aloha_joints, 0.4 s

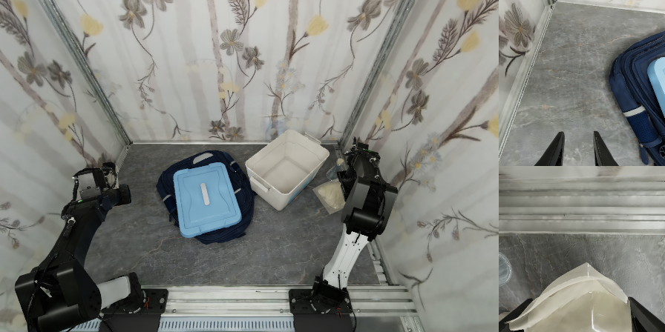R joints -22 117 96 -62 7 68, 381 -473 80, 5 -14 -99, -100 -1 -5, 90. L joints 19 69 48 -25 6 5, 327 401 162, 68 13 -72, 19 -98 1, 30. Camera -134 -64 880, 63 -1 -77, 0 -100 1
[0.336, 1.200, 0.834, -0.437, 0.107, 0.092, 0.31, -0.378, 2.049, 1.670, -1.088, 0.114, 1.180, 0.94]

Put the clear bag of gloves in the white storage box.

[0.336, 1.200, 0.834, -0.437, 0.107, 0.092, 0.31, -0.388, 1.944, 1.865, -1.332, 0.085, 1.095, 0.87]
